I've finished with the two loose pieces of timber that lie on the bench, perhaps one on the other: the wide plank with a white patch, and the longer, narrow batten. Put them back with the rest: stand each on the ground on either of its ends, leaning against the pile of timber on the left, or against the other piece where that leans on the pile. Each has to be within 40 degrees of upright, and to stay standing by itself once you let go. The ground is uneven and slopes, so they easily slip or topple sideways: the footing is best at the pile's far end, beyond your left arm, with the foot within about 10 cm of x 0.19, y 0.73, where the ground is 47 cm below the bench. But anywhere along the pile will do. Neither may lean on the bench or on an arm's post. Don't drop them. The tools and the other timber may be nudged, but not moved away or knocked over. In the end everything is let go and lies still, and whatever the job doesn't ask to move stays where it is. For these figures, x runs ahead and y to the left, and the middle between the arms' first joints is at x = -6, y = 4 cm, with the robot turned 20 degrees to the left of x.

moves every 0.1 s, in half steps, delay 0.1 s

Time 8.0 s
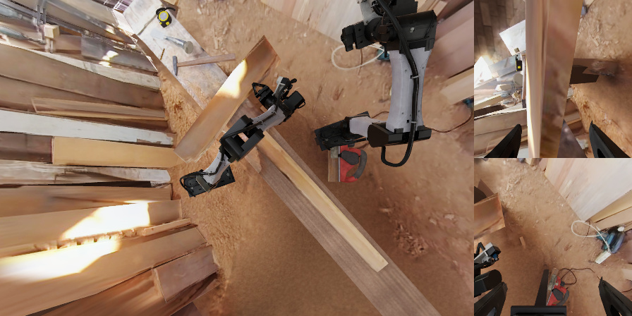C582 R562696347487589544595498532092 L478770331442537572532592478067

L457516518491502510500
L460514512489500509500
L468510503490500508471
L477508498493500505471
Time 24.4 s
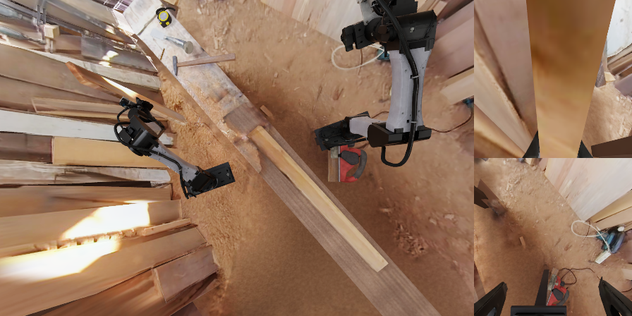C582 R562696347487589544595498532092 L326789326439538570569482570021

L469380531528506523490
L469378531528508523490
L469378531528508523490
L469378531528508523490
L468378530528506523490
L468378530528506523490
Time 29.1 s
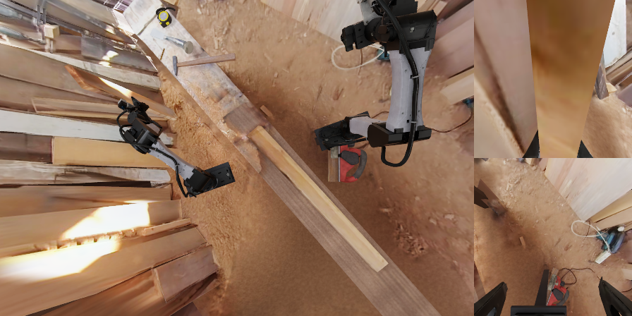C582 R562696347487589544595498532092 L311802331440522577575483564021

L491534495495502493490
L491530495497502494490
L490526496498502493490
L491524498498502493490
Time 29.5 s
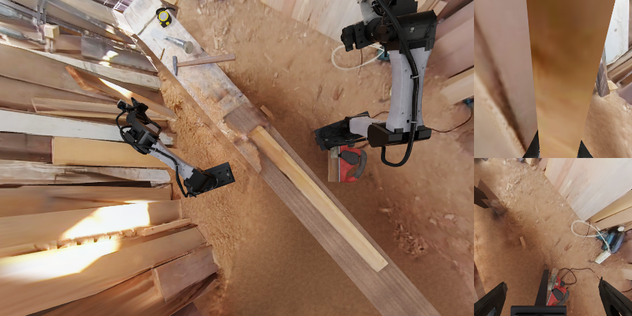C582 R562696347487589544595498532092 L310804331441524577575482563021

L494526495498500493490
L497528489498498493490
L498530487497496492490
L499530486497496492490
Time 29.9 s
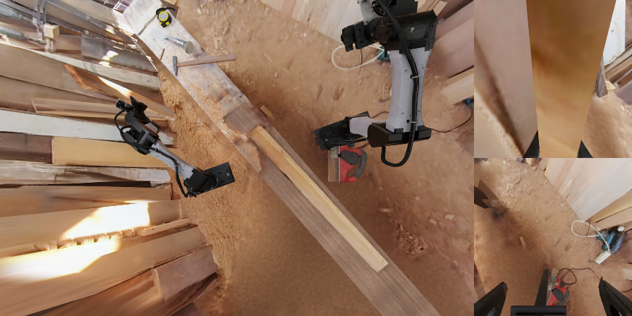C582 R562696347487589544595498532092 L309803332442523578576482562021

L499530486497496492490
L499530486497496492490
L499530486497496492490
L499530486497496492490
L499530486497496492490
L501528487497496492490
L502528489497496492490
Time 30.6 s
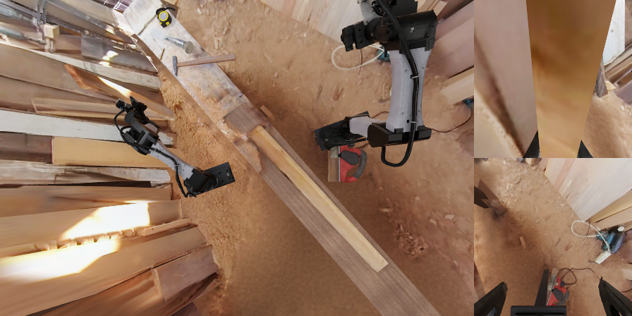C582 R562696347487589544595498532092 L308804332443523579577482561021

L504526490497496492490
L504524490498496493490
L504524490498496493490
L504524490498496493490
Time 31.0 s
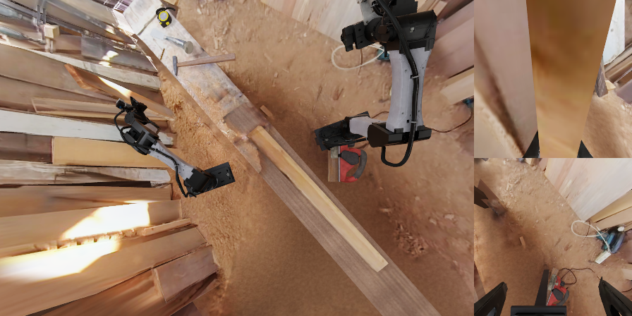C582 R562696347487589544595498532092 L308804332443523579577482561021

L504522490498496493490
L502520491500496492490
L502518491500496492490
L502518491500496492490
L502518491500496492490
L502518491500496492490
L502518491500496492490
L502518491500496492490
L502518491500496492490
L502516491498496493490
L502516491498496493490
L502516491498496493490
L502516491498496493490
L502516491498496493490
L501516493500496494490
L501516493500496494490
L501514493500496494490
L501514493500496494490
L501514493500496494490
L501514493500496494490
L513542482494496486490
L524568473488496481490
L527572473488496481490
L535594464483494474514
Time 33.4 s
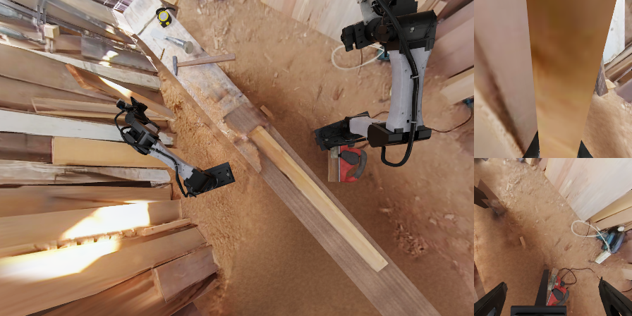C582 R562696347487589544595498532092 L309805332443524579577482561021

L546618455480494468508
L549620455477496471506
L557596470477506487511
L558594469477506487511
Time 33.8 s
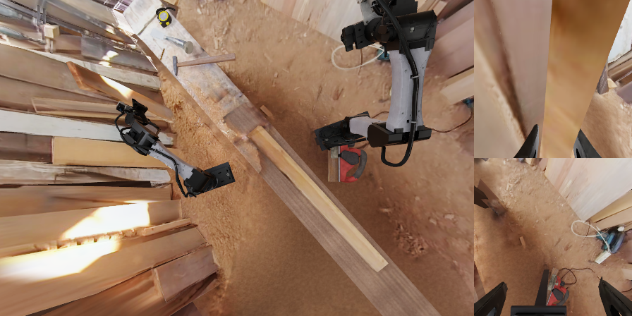C582 R562696347487589544595498532092 L308809329442530575571474566034

L562584467478510494522
L568566475479516500517
L579554475480520504508
L584542473480524504500
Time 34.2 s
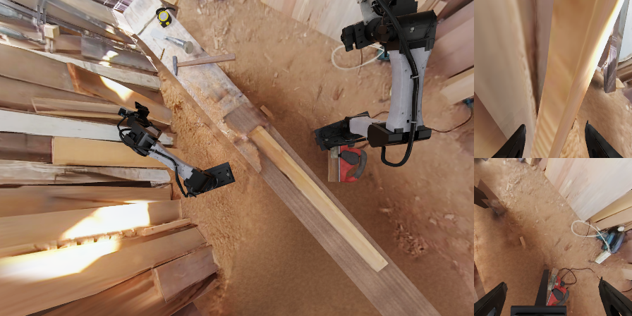C582 R562696347487589544595498532092 L308815322438536570564471572058

L582530478482526505500
L576510485485528508500
L563470487491528516500
L559446483493526520500
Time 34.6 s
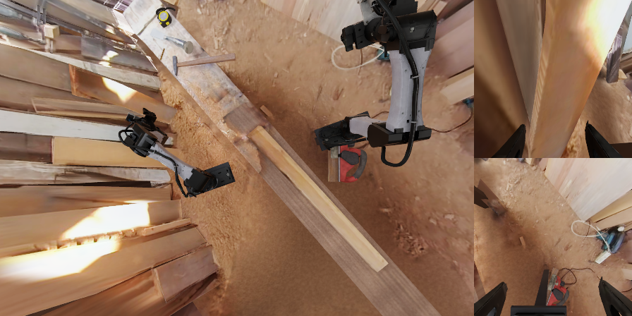C582 R562696347487589544595498532092 L317821315440541568562470573058

L547414483496524526500
L541396491497526530500
L537378507499528531500
L536370517497528533500
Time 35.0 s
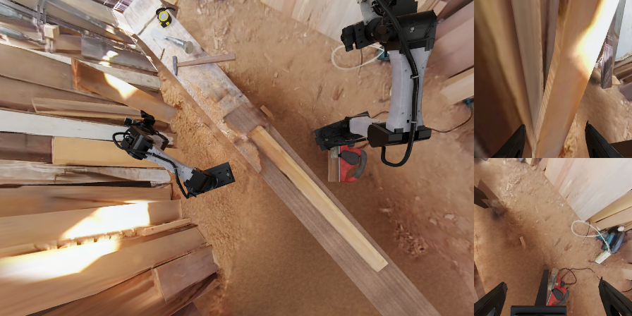C582 R562696347487589544595498532092 L318805310437533570563470571058

L539368535491530527508
L542370549486530522508
L547368561480528517514
L550366567478528515510
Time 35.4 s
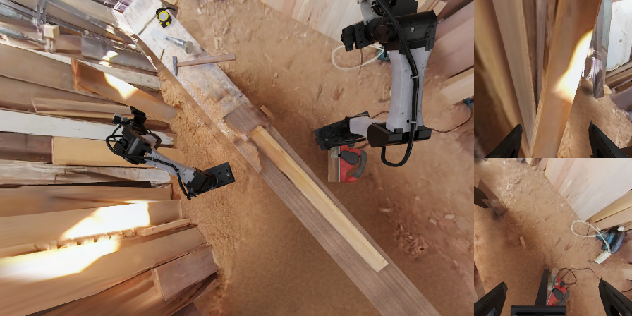C582 R562696347487589544595498532092 L317783312437531571565470570071

L556364569478524515515
L556366564479520514510
L552366558479516514510
L548358560481514515506
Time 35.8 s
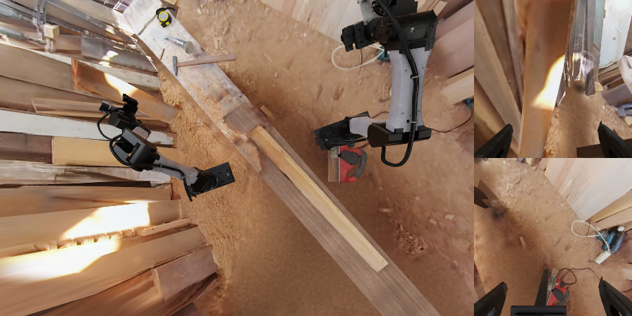C582 R562696347487589544595498532092 L321764319441539571565470570087

L545346560485514519500
L544342559488514519500
L539370552490514518500
L535396545490516518500
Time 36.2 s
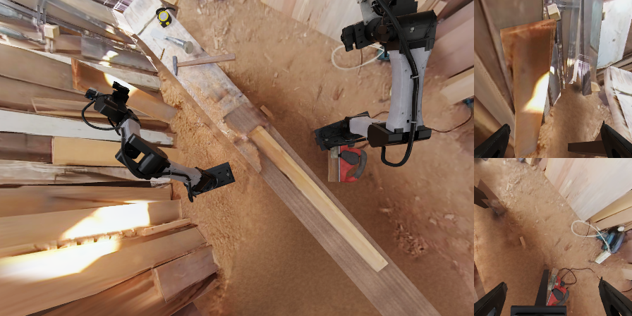C582 R562696347487589544595498532092 L324741326440544567562472573091

L533444535488518516500
L531478528488520516500
L532494524488522516500
L534498525488522516500
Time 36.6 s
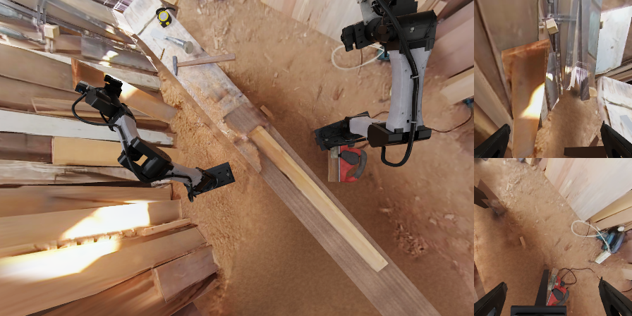C582 R562696347487589544595498532092 L324732327438543566560472575091

L534498525487524515500
L535498527487524515500
L535498527488524516500
L535496527488524516500
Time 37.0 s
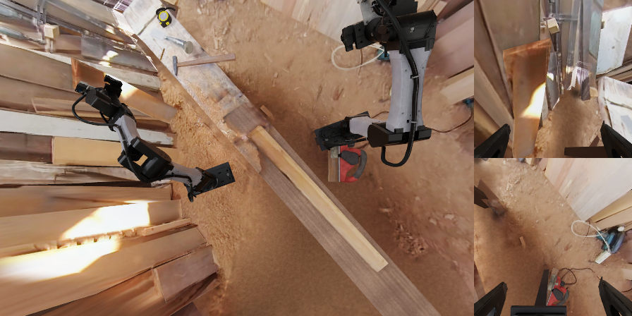C582 R562696347487589544595498532092 L324732327438543565559472576091

L535496527488524516500
L535496527488526516500
L537496528488526516500
L537496528488526516500
L537496528488526516500
L537496528488526516500
L537496528488526516500
L531496523488522516500
L520498513489518515500
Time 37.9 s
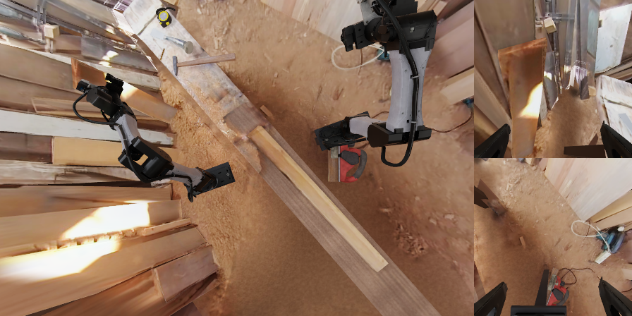C582 R562696347487589544595498532092 L327731330439543567563474573091

L512502505489514512500
L509508502489512512500
L507508501491512510500
L507508501489510509500
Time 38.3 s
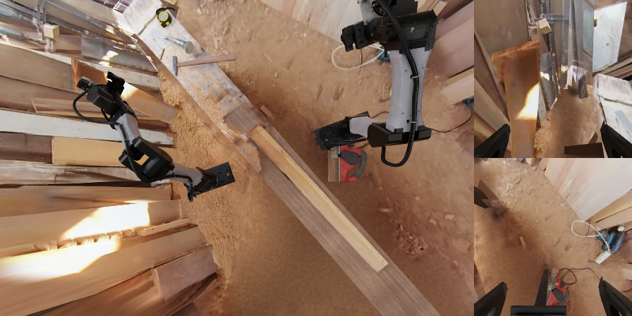C582 R562696347487589544595498532092 L327730330440542568564475572091

L508510500489510509500
L507508501489510509500
L506510500489510509500
L507508501489510509500
L507508501489510509500
L506510500489510509500
L507508501489510509500
L513510504489512509500
L526512516488516508500
L549516536485522508500
L576520556481532509500
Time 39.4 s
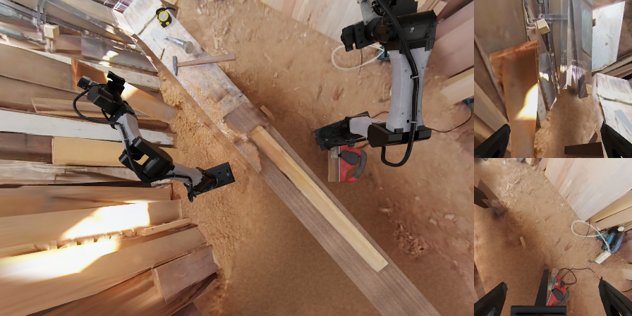C582 R562696347487589544595498532092 L329731332441543569565475571091

L603520574479540511500
L625520586478546512500
L649520595477552514500
L672520599475560515500
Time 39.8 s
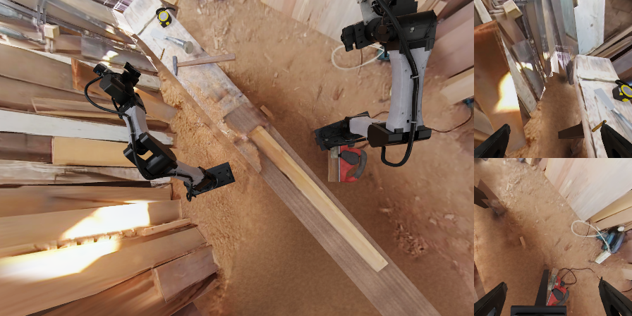C582 R562696347487589544595498532092 L347734344454549574577479561091

L693522597475566518500
L717528588476572521500
L740536574474578523500
L759542557473582524500
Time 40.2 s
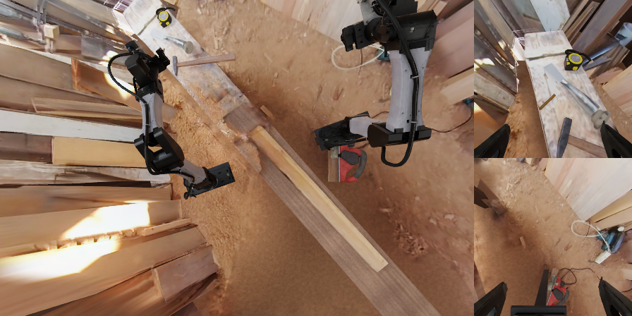C582 R562696347487589544595498532092 L382736359478556580593487535091

L775544536473588527500
L785548510474592528500
L792554481476594530500
L793560450477598531500
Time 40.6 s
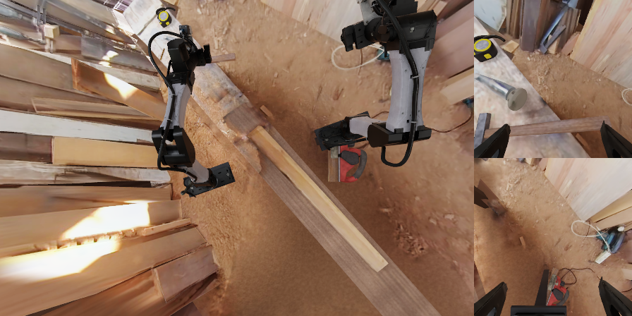C582 R562696347487589544595498532092 L437739363512567573599497486091

L789562419479600532500
L781558390483602533500
L766554361486604533500
L747552335489606533500
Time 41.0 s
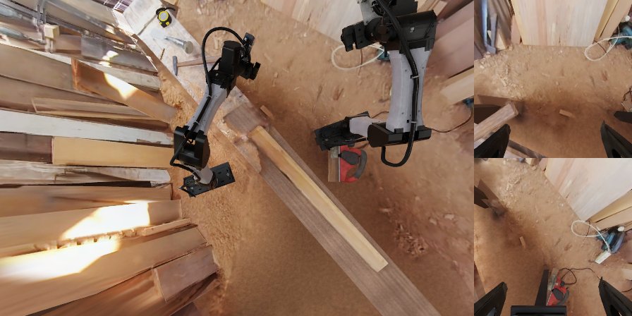C582 R562696347487589544595498532092 L481744348533576555583503445091

L723550313490606532500
L698548296493606531500
L673546282494604530500
L646544273497602527500
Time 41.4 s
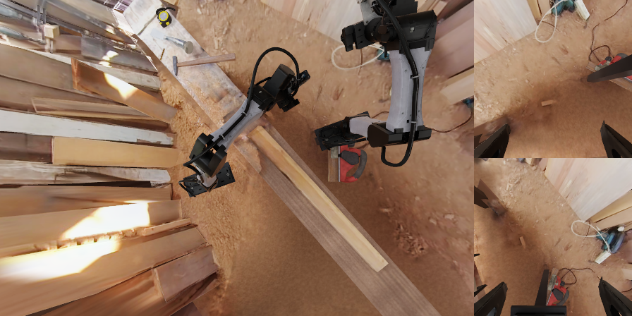C582 R562696347487589544595498532092 L523747309544586524537507407091

L616542271498600526500
L588540275498598526500
L564538280500594524500
L543536291500590521500
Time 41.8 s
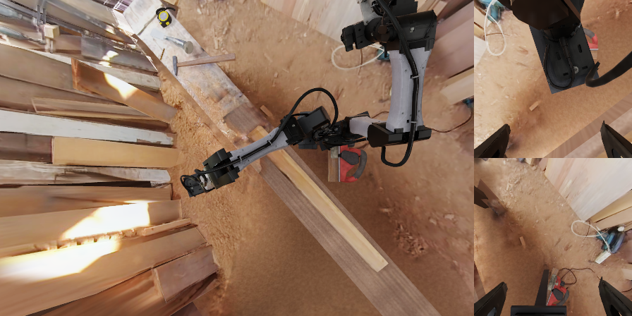C582 R562696347487589544595498532092 L539748274541591504495507400091

L524534303501584520500
L508532321499578518500
L496532340501572517500
L490532362499566516500
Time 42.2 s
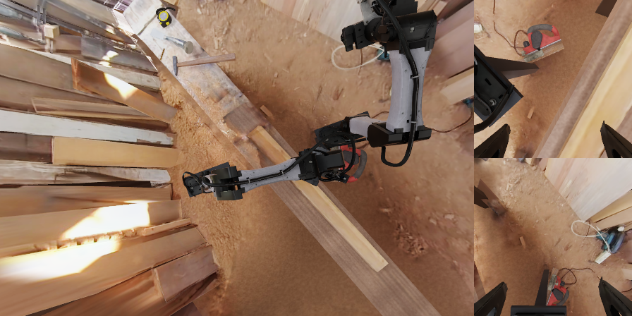C582 R562696347487589544595498532092 L543749241531595490456504410091

L487532383501558514500
L485530406499550513500
L485530430499542510500
L489530455499532507500
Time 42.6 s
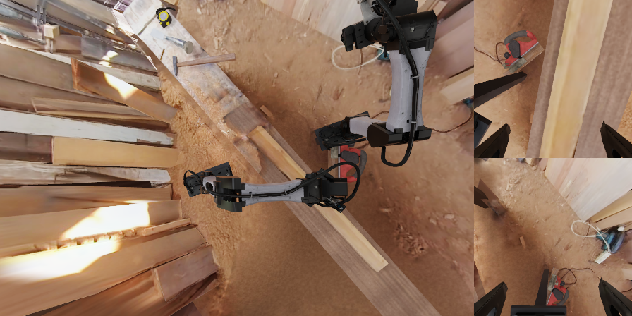C582 R562696347487589544595498532092 L541749220522596484435502424091

L493530475499524507500
L492530488499520507500
L494530492499518507500
L494530492499518507500
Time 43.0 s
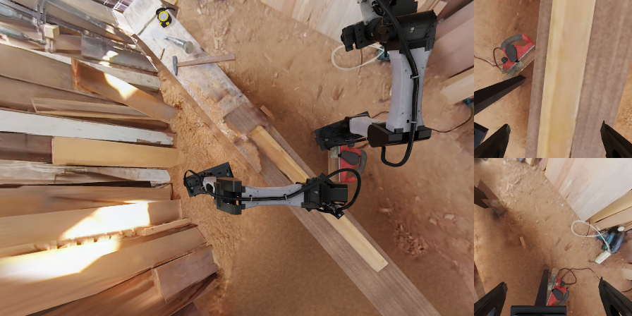C582 R562696347487589544595498532092 L541749219522596483433502426091

L494530492498518509500
L494530492498516509500
L495530490499516507500
L497530492499516507500
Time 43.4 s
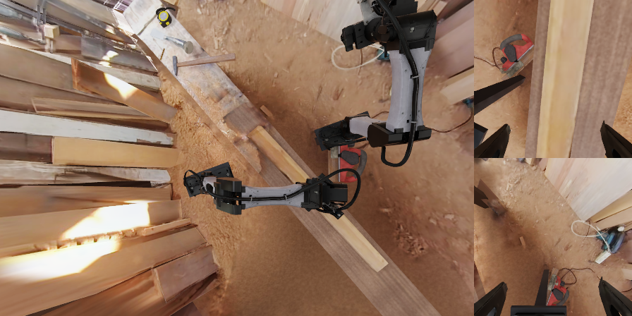C582 R562696347487589544595498532092 L540749218521596483432502426091

L497530492499516507500
L497530492499516507500
L497530492499516507500
L497530492499516507500
L497526492499514507500
L498514493499512504500
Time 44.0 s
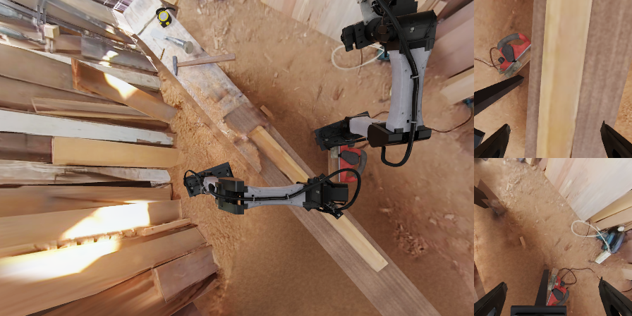C582 R562696347487589544595498532092 L540752218518597482430500428091

L501502496500508500500
hold
hold
hold
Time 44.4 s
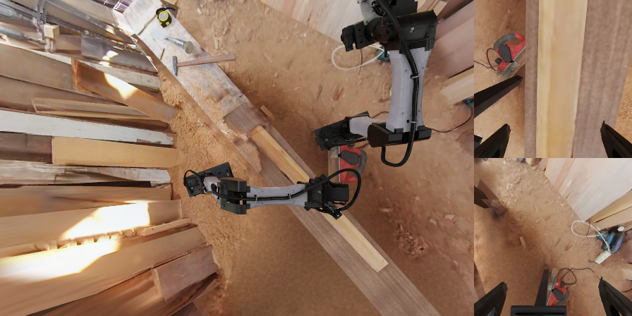C582 R562696347487589544595498532092 L540753218517597482428499430091

L504516493
L507534490
L511558485
L502574486
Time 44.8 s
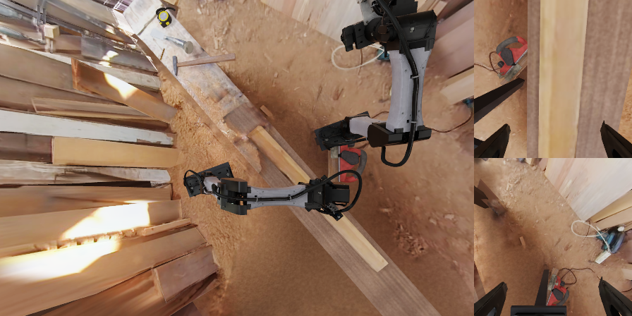C582 R562696347487589544595498532092 L543754216521596481427502432091

L492580488499500510500
L487560494499498510500
L489548498499496507500
L491544498
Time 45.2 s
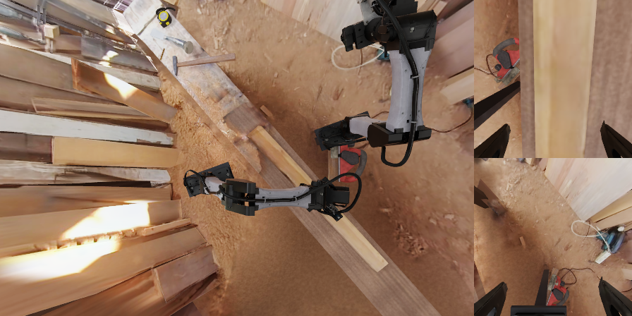C582 R562696347487589544595498532092 L544762215519596481426501433091

L490546496500496506500
L486548495499496507500
L486544495499496507500
L486540498499496507500
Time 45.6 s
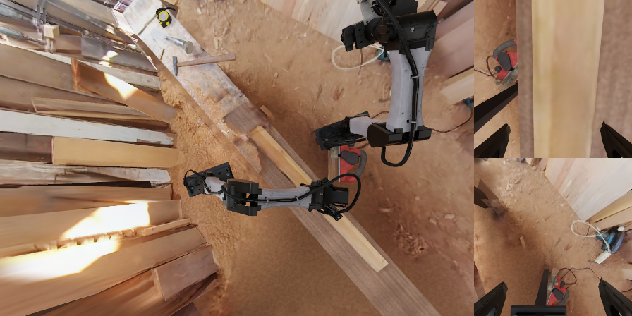C582 R562696347487589544595498532092 L545765214520596481426502433091

L486540498499496507500
L487540496499496507500
L486538498499496507500
L484532499499496507500
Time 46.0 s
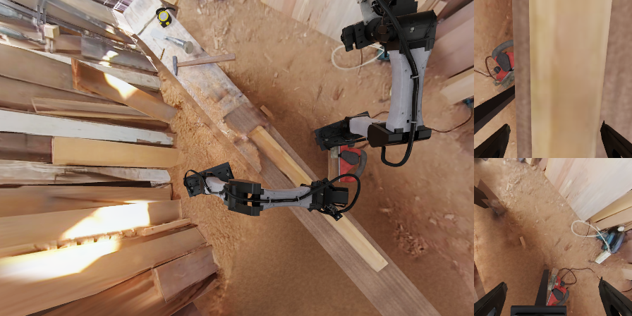C582 R562696347487589544595498532092 L545768213520596481426502433091

L483526501499496507500
L483524501500496506460
L483524501500496506460
L491520510504496504460
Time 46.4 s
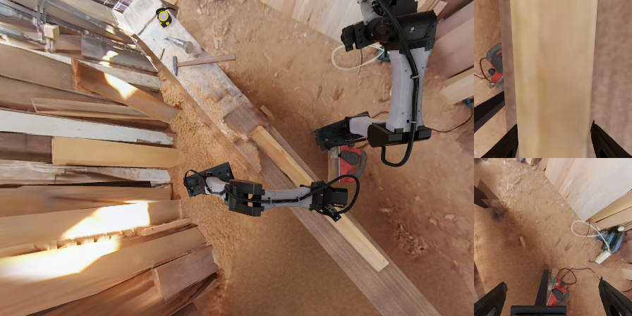C582 R562696347487589544595498532092 L544769211518596478426499433069

L492522515506494503460
L492520515506494503460
L492522515506494503460
L492520515506494503490
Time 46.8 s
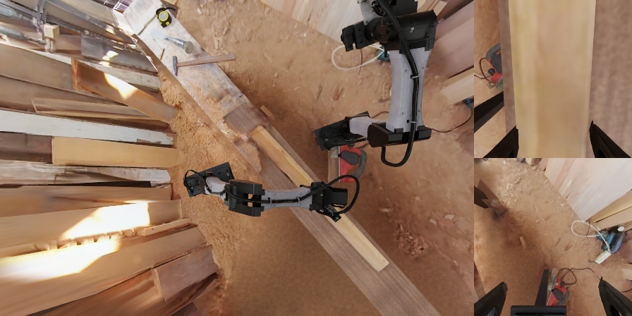C582 R562696347487589544595498532092 L544769211518596478426498433068

L492522515507494504490
L492522515507494504490
L494520516506494503490
L492520515506494503490
L492520515506494503490
L492522515506494503490
L492522515506494503490
L492522515507494504490
L492522515507494504490
L494520516506494503490
L492520515506494503490
L492520515506494503490
L492522515506494503515
L491522513506494503515
L491522513506494503513
L486524512505494507500
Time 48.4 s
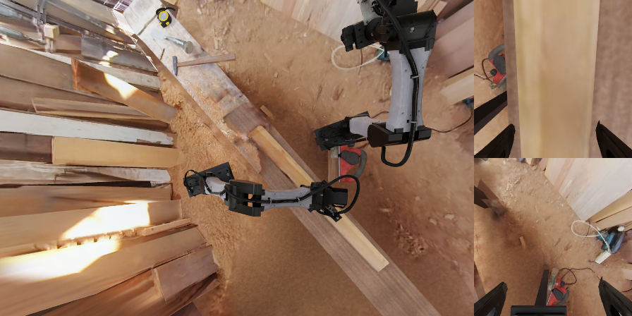C582 R562696347487589544595498532092 L545769212519596479426500433081

L488522511505494507500
L488522511505494507500
L488520511503494506500
L488518511504496504500
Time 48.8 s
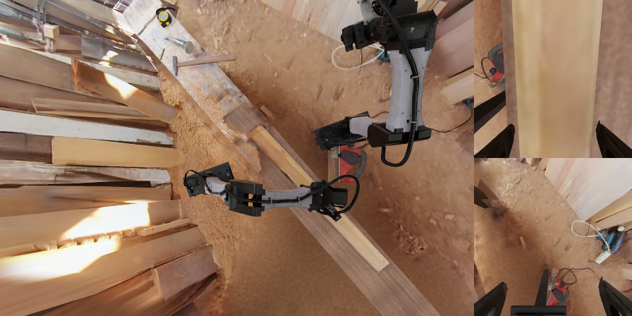C582 R562696347487589544595498532092 L545770212519596479426500433081

L488516511504496504500
L488518511503496506500
L489518509503496506460
L489516509503496506460
L491516510504496504460
